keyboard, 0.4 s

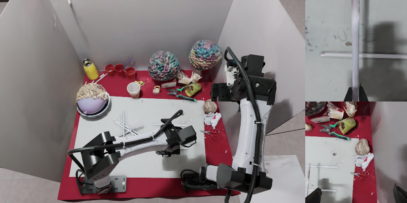R 273 624 385, 0 88 48, 100 0 0, 92. L 54 858 232, -1 99 14, 100 2 -2, 7. Camera 931, -1 87 49, 100 1 0

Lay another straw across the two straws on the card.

L> d60 f30 s4 i1 e3 x5
